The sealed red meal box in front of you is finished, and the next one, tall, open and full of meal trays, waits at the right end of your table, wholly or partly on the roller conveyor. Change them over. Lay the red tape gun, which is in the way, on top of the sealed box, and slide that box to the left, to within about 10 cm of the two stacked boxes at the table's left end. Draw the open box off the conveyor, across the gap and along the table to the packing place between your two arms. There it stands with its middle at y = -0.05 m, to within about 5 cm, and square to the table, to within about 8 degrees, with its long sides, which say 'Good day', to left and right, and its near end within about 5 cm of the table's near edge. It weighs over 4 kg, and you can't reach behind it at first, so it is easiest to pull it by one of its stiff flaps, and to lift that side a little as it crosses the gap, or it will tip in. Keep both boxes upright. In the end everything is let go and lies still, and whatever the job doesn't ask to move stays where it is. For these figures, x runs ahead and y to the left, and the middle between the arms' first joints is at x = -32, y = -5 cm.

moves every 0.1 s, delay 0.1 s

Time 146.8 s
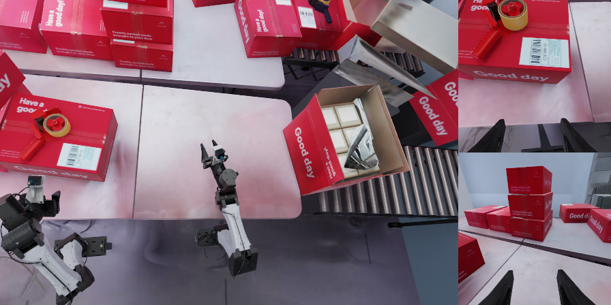C567 R540772352461500592592503539049 L401774293499575566600500501061

R549500487499515499500
R539500488499512499500
R536499489499510499500
R538500490499510499500
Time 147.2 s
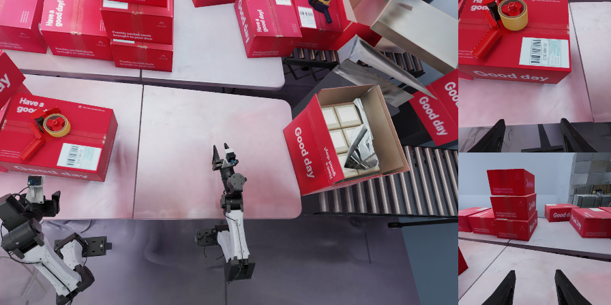C567 R553770350474500597597503526046 L401774293499575566600500501061

R546497490499512499500
R533495490500508499500
R530491491501506498495
R532487492502506498495
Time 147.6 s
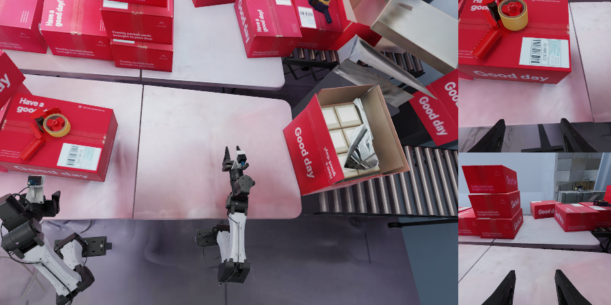C567 R567771349486503599599504513045 L401774293499575566600500501061

R540482492503509498500
R530481493503506498500
R528482496503505498500
R531483499502505498500
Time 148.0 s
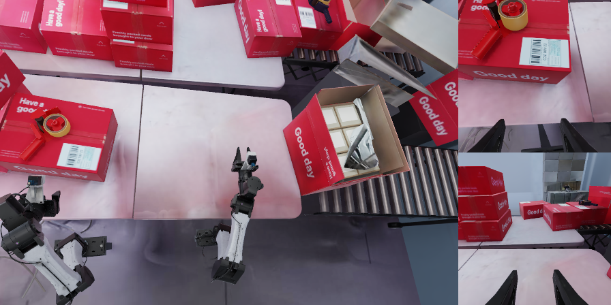C567 R579769349496502600600504504041 L401774293499575566600500501061

R539483500502507498500
R529484499502505498500
R528483495502505498495
R530481492502505497495
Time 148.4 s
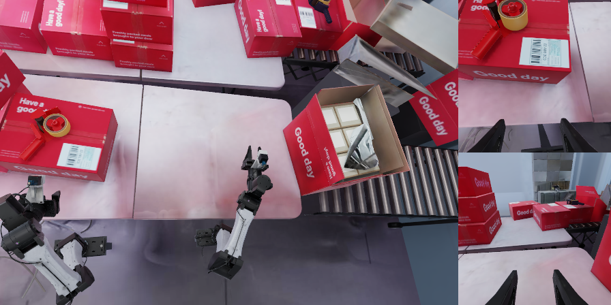C567 R591767350504503600600505496040 L401774293499575566600500501061

R539480490503507497500
R529484491502505497500
R527486489502504498500
R528484487502504497500
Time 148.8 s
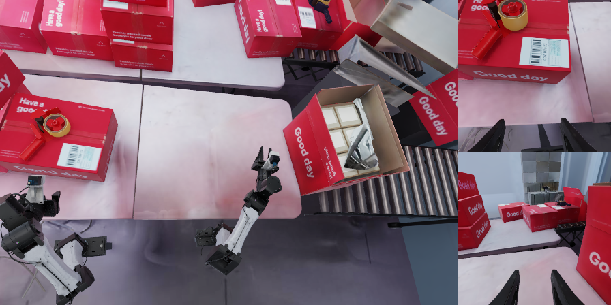C567 R602764349512503599599505488037 L401774293499575566600500501061

R536481484502506497500
R527484487502504497500
R525486486501503497500
R526486483501503497500
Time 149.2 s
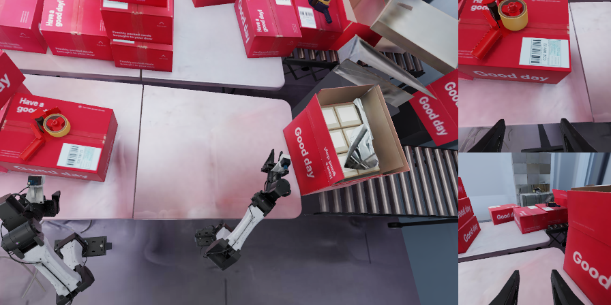C567 R615761346519502598598505481037 L401774293499575566600500501061

R534484478501505497500
R524486483501504497500
R522487482501503497494
R523487479501503497494
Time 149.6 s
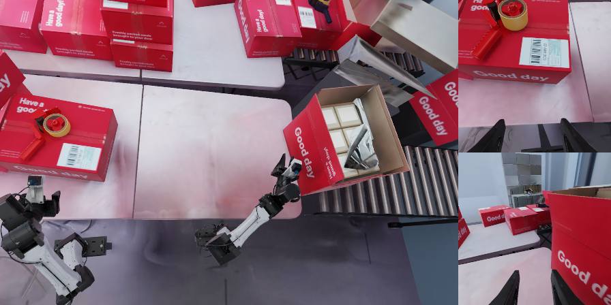C567 R626759340526502597597505474036 L401774293499575566600500501061

R531486474501505497500
R523487479501504497500
R520488479500503497500
R520488476500504497500
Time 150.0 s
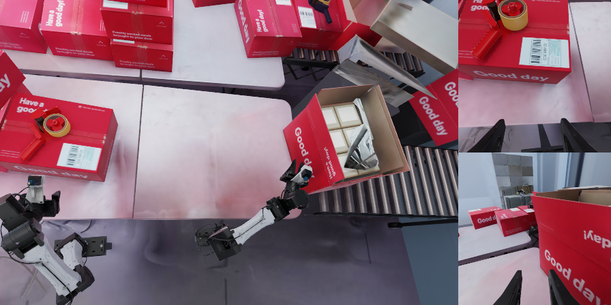C567 R636758334532502595595505468031 L401774293499575566600500501061

R526486470500505497500
R520489476500504497500
R518490476500503498500
R518490474500503498500
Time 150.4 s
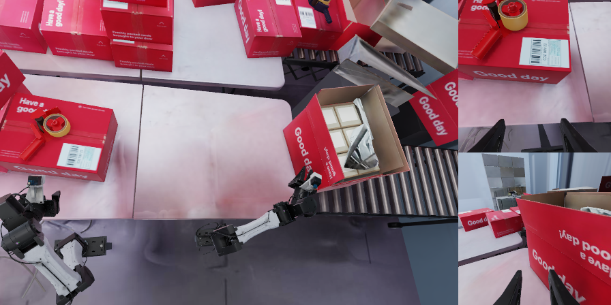C567 R646755326538501593592505462031 L401774293499575566600500501061

R522488467500505497500
R517489473500504497500
R514490474500503498495
R514490471500503498495
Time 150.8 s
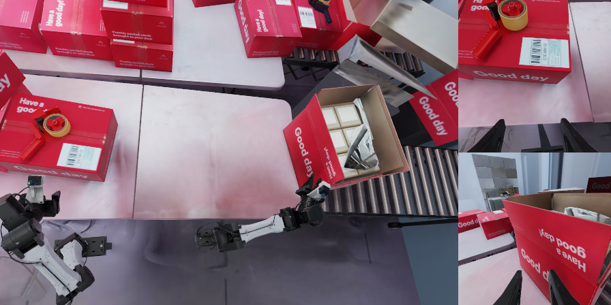C567 R654754317543501590590505457030 L401774293499575566600500501061

R517489465500505498500
R513491471499504498500
R508492476499503498500
R505492480
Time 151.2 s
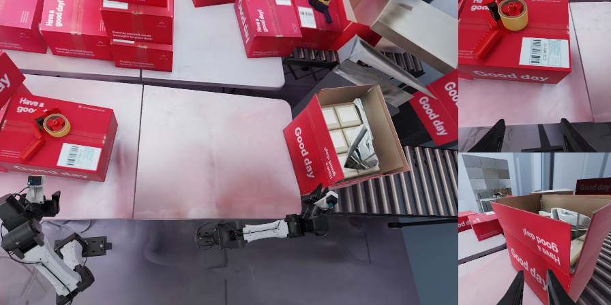C567 R661752308548501587587505452027 L401774293499575566600500501061

R505493479499502498500
R504493482
R502494485499502498500
R501494488
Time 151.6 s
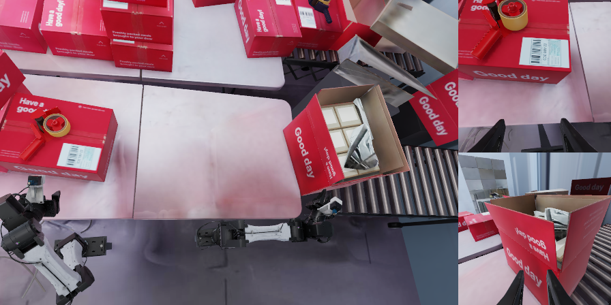C567 R664752302551501586586506449027 L401774293499575566600500501061

R501494489
R501494489
R501494489499501498500
R501495490499502498500
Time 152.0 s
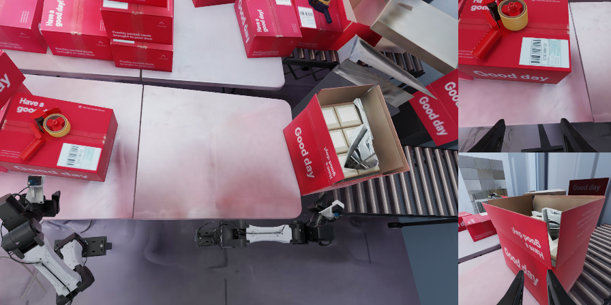C567 R665751299552501586586506449027 L401774293499575566600500501061

R500494492499501497500
R499495495
R498494496
R498494497499501497500
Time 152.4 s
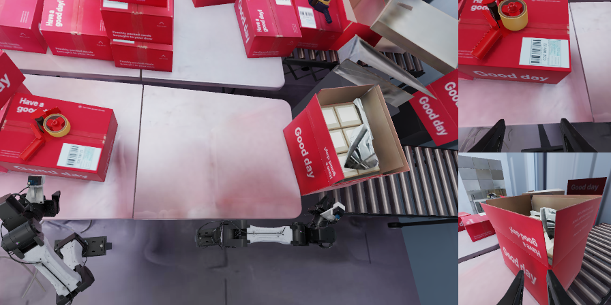C567 R666752297552501585585506448027 L401774293499575566600500501061

R498493497499501497500
R498493497499501497500
R498493497499501497500
R498494497499501497500
R498494497499501497500
R498495497
R498495497
R498495497
R498495497
R498495497
R497495498
R497495499
R497496500
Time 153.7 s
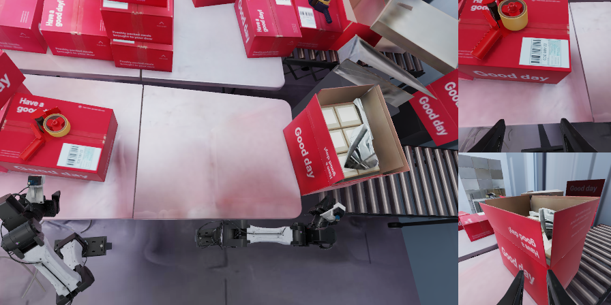C567 R666751296553500585585504447027 L401774293499575566600500501061

R497496500
R497497500
R497497500
R497497500
R497498500
R497498500
R497498500
R497498500
R497498500
R510498504499494496500
R522499508498488491500
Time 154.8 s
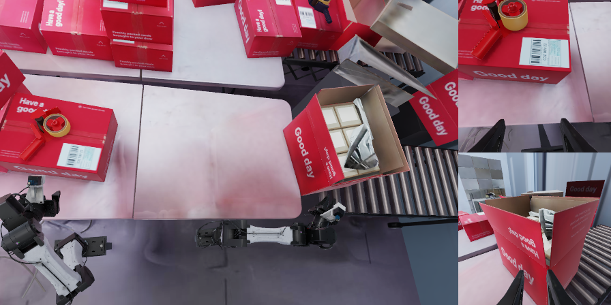C567 R666750296552500585585504448027 L401774293499575566600500501061

R533502510497485489500
R535510510497485490500
R527510510497486492500
R513503508498490493500
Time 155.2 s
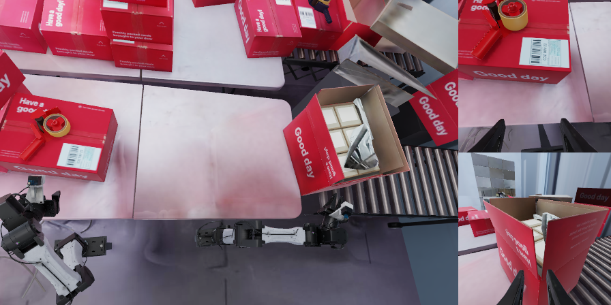C567 R676751299541498591591495459027 L401774293499575566600500501061

R509499508499491492495
R509501507499492493495
R514505507499493495500
R516510506499494498500
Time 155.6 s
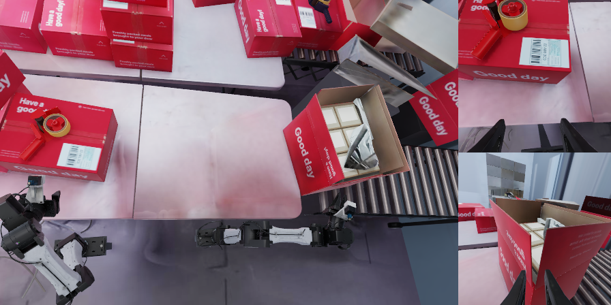C567 R678749300533496594593486466023 L401774293499575566600500501061

R514510506499494499500
R513509506499494498500
R512508507499494498500
R511510506499495499500
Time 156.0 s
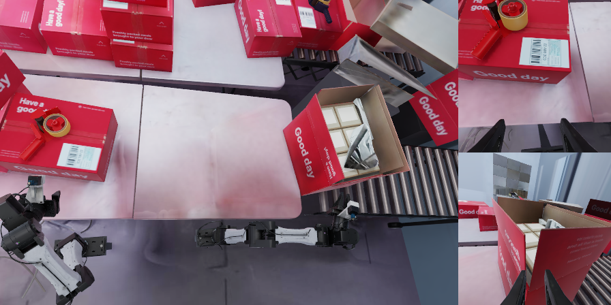C567 R682749300529495596594483471023 L401774293499575566600500501061

R509510506500497500500
R507510505
R506510505
R506511505500498503500
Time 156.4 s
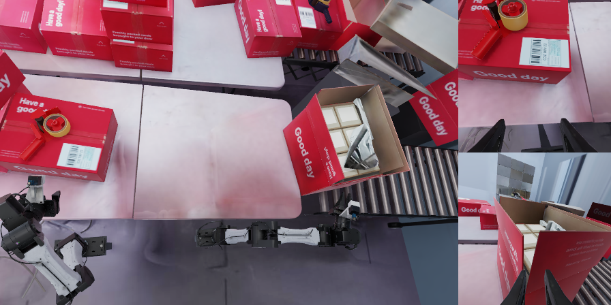C567 R683749301526495596594480473023 L401774293499575566600500501061

R507512505500499504500
R507512505500499504500
R508512505500499504500
R508512504500499504500
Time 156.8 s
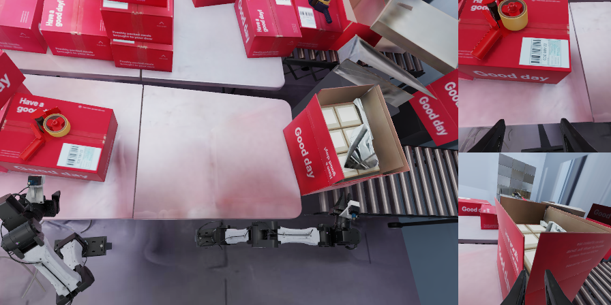C567 R682748301525495597594478474023 L401774293499575566600500501061

R508512504501499505500
R508513504501499505500
R508514504501499505500
R508514504501500505500
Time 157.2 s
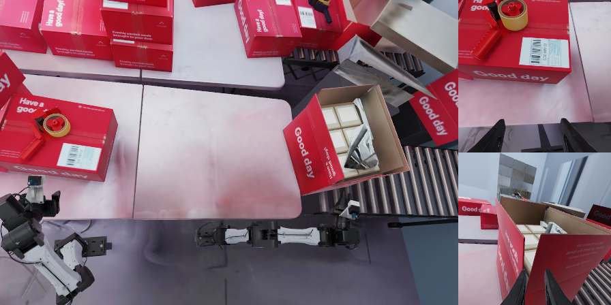C567 R682748301525495597594477474023 L401774293499575566600500501061

R508515504501500506500
R508515504500500506500
R508516504500499506500
R508515504501499506500
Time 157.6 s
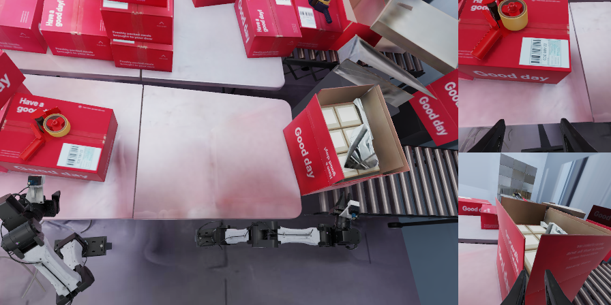C567 R682748301525495597594477475023 L401774293499575566600500501061

R508514504501499505500
R508514504501500505500
R508515504501500506500
R508515504501500506500
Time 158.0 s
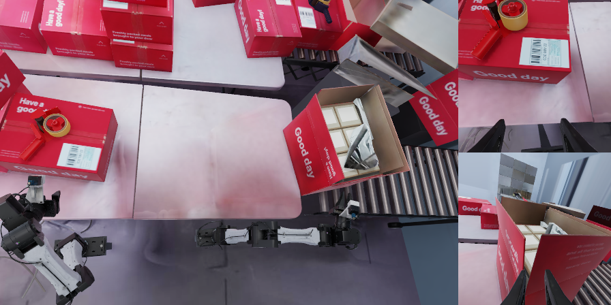C567 R682748301525495597594477475023 L401774293499575566600500501061

R508515504501499506500
R508515504501499506500
R508516504501500506500
R509516504501500507500
R509516504501500507500
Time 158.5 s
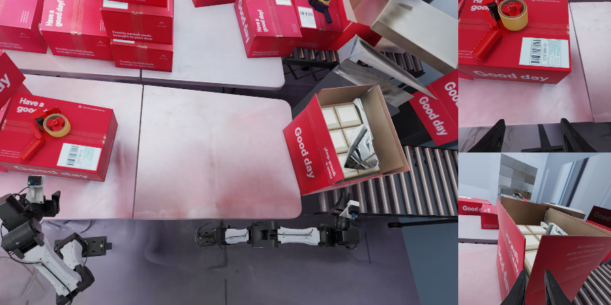C567 R682747301524495597594476475023 L401774293499575566600500501061

R507515506502507509500
R505514507503515511500
R502512508504522512500
R498502507503526510500
R497496504503528508500
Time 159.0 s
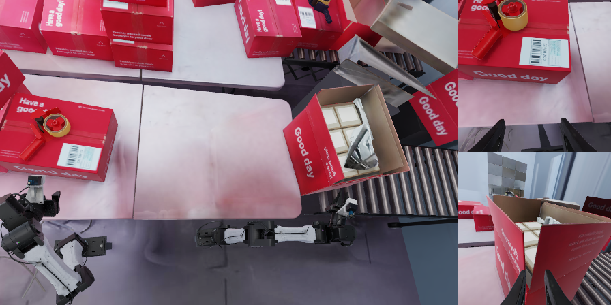C567 R682751303536496593592486464023 L401774293499575566600500501061

R500498502503530508500
R505506500503531511500
R508511499504531512500
R509513497504532513500
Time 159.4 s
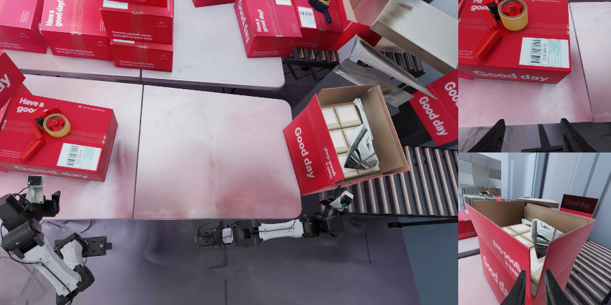C567 R677746306557495582581489443023 L401774293499575566600500501061

R507513496504532513500
R505511494504532513500
R504511493505533512500
R504512491505532512500
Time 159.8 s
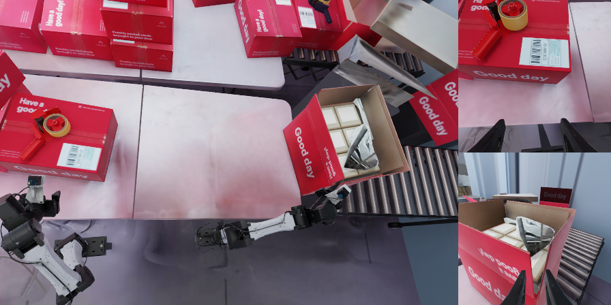C567 R676745309576499565565496424023 L401774293499575566600500501061

R504513490504532512500
R505514488503526510500
R503509488503526509500
R500501489504527507500
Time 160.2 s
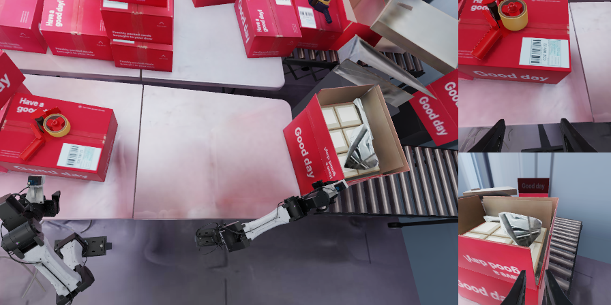C567 R675748310589506545545502411023 L401774293499575566600500501061

R499496491504523505500
R501498492504516503500
R505505489502511503500
R507508491502508503500
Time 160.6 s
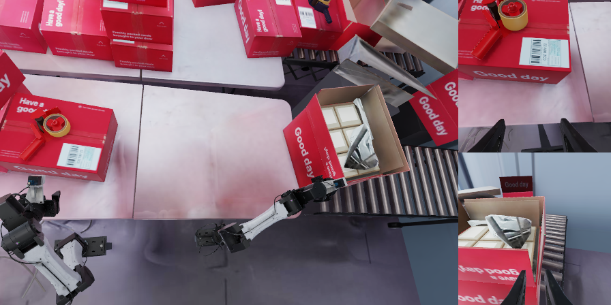C567 R673745311595508531531505405023 L401774293499575566600500501061

R505507495502505502500
R505505497502504501500
R505505498502503501500
R505505499501503501500
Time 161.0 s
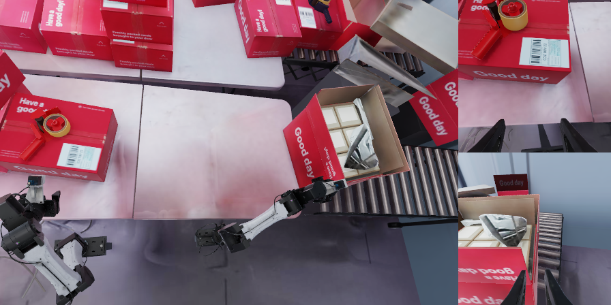C567 R673746309596509527527505404023 L401774293499575566600500501061

R505505499501503501500
R505504499501503501500
R505504500502503501500
R505504500
R505504500
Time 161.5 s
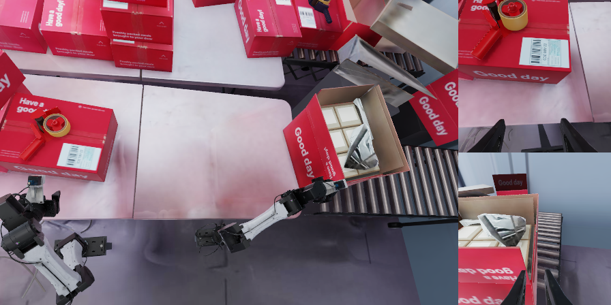C567 R673746308596510526526505404023 L401774293499575566600500501061

R505504500
R505504501
R504504501
R504504501
R504504501
R505504501
R505504501
R505504501
R504504501
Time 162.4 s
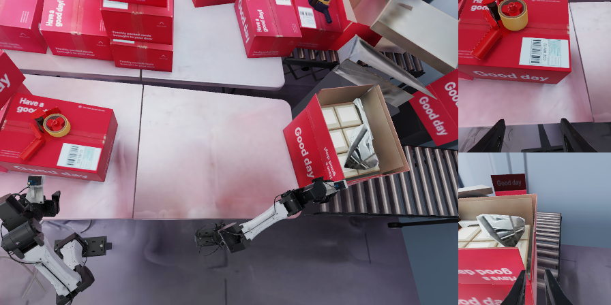C567 R673746308596510525525506403023 L401774293499575566600500501061

R504504501
R504503501
R503502501
R503502501
R503502501
R503502501
R503502502
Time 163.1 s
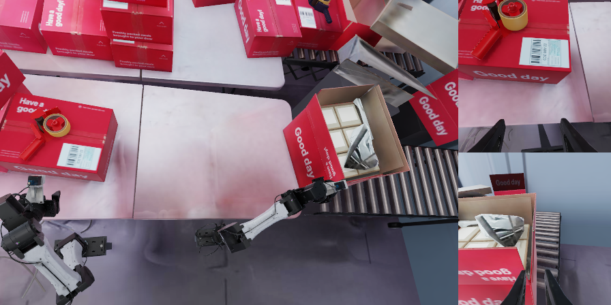C567 R674747308596510525524506403023 L401774293499575566600500501061

R502500501
hold
hold
hold
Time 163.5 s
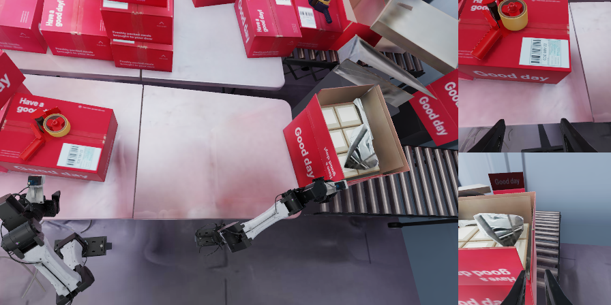C567 R675748308596511524523507403023 L401774293499575566600500501061

R510500503500500499495
R519501505500500499495
R526502507
R526502506501500499500
R521498504
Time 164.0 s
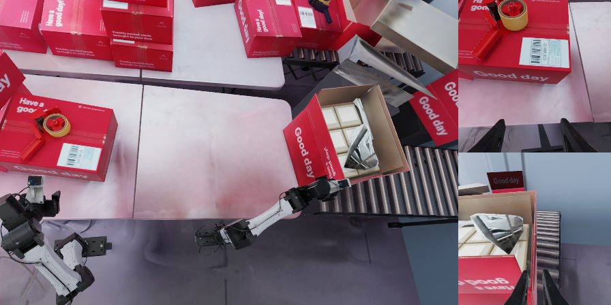C567 R680750310597512523522506403018 L401774293499575566600500501061

R516494503
R514492504501499497500
R514493504
R514495505
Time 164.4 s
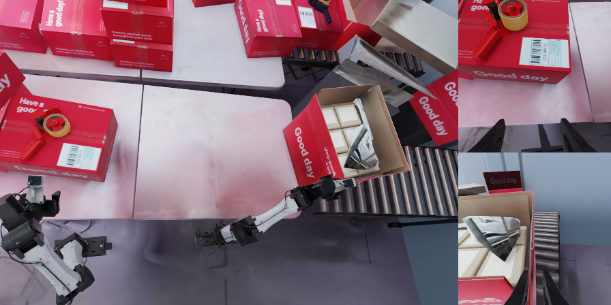C567 R686750311597511522521507402018 L401774293499575566600500501061

R515498505
R515498504
R515498504
R510497503
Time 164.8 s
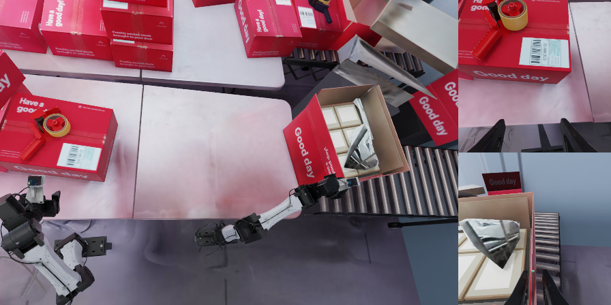C567 R691751312597510521521507402018 L401774293499575566600500501061

R505496503
R501496502500498499482
R500495502500498499482
R501496501500499499495
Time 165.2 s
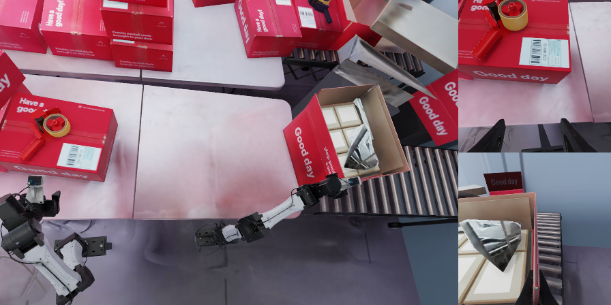C567 R693751313597510523522508403005 L401774293499575566600500501061

R501497499
R501496499
R501496499
R498482498500499495497
R494468496502499491497
R491454495504499487497
R488440493506499483497
R488440493506499483497
R488441493506499483497
R488441493506499483497
R488441492506499483497
R488441493506499483497
R488441493506499483497
R488441492506499483497
R488441492506499483497
R488441493506499483497
R488441493506499483497
R488441493506499483497
R488441492506499483497
R488441493506499483497
R489442493506499483497
R488442493506499483497
R488442493506499483497
R489442493506499483497
R489442493506499483497
R488442494506499483497
R488442496506499483497
R488442496506499483497
R488442496506499483497
R488442496506499483497
R488442496506499483497
R488443496506499483497
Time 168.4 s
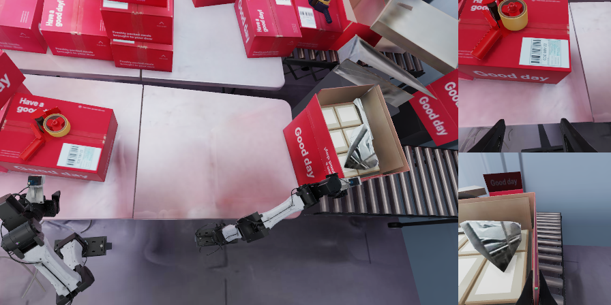C567 R693751314597510522522509403004 L401774293499575566600500501061

R488443496506499483497
R489444496506499483497
R489444496506500483497
R489444496506500483497
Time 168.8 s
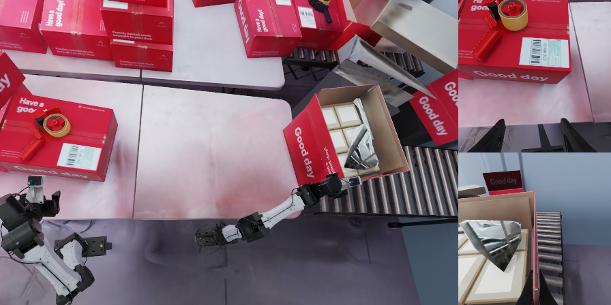C567 R693751314597511522522509403004 L401774293499575566600500501061

R489444496506499482497
R489444495506500482497
R489444495506500482497
R489444496506499482497
R489444496506500482497
R489444496506499482497
R490444497506499482497
R490444496506500482497
R490444497506500482497
R490444497506499482497
R490444496506500482497
R490444496506500482497
R490444497506500482497
R490444496506500482497
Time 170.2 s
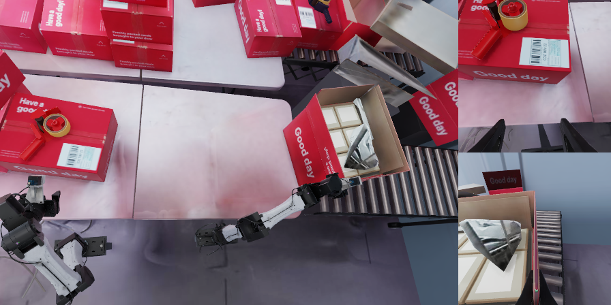C567 R693751314597512522521509403004 L401774293499575566600500501061

R490444495507500482497
R491444495507500482497
R490444496507500482497
R490444497506500482497
R490444496506500482497
R490444495507500482497
R491444495507500482497
R490444496507500482497
R487445491507502482497
R485447486507504483497
R480450481507507483497
R475452477507509484497
R468454471507513485497
R461456463507516485497
R457458458507519486497
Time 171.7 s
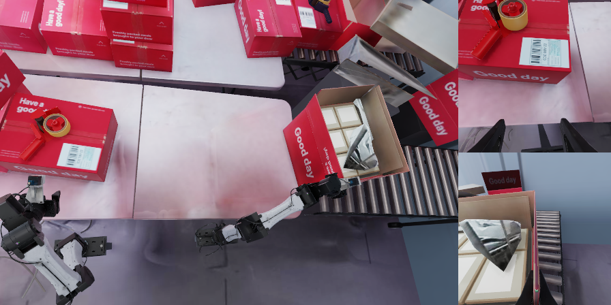C567 R691751313597511521520509402004 L401774293499575566600500501061

R456461453507520488497
R455461454507519488497
R455461452507518488497
R461460454506517488497
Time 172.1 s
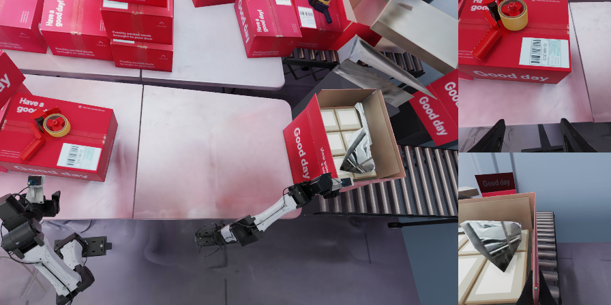C567 R684751311598510514513509401004 L401774293499575566600500501061

R461460453506517489497
R458460451506518489497
R462460452506517488497
R458460450506518488497
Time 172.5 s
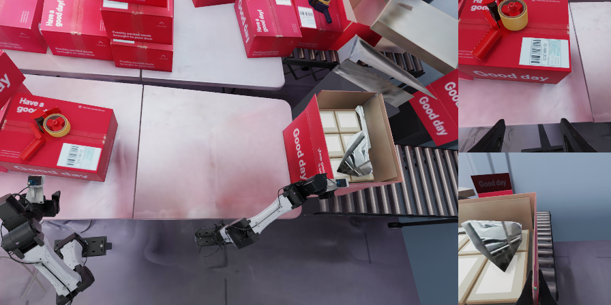C567 R679751309599510511510509401004 L401774293499575566600500501061

R464460452506516488497
R461460450506517488497
R465460452506517488497
R460460449506518488497
